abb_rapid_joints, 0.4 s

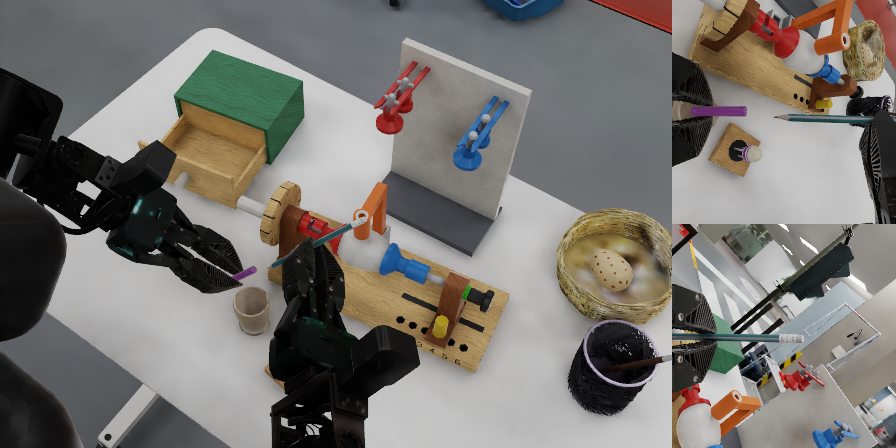R joints -10 -53 60 -125 -67 -23 -16, 408 -7 226, 78 62 -6, 45 -63 -63, 6. L joints -59 73 -89 -124 54 21 -8, 375 96 109, 31 -68 -66, -91 -41 0, 10. Camera 18 -325 967, 47 34 -81, 59 -81 0
T_ROB_R: MoveAbsJ [-9.6,-52.7,60.5,-124.7,-66.7,-22.7,-15.8], vmax, fine, tool0;
T_ROB_R: g_MoveTo 6.1;
T_ROB_L: MoveAbsJ [-58.8,72.6,-88.8,-124.1,53.9,20.5,-8.2], vmax, fine, tool0;
T_ROB_L: g_MoveTo 9.7;

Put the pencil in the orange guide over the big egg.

T_ROB_R: MoveAbsJ [-18.5,-55.2,58.6,-131.2,-63.0,-9.1,-28.3], vmax, fine, tool0;
T_ROB_R: g_MoveTo 0.0;
T_ROB_L: MoveAbsJ [-63.4,75.2,-84.1,-126.4,72.2,33.8,1.9], vmax, fine, tool0;
T_ROB_L: g_MoveTo 0.0;
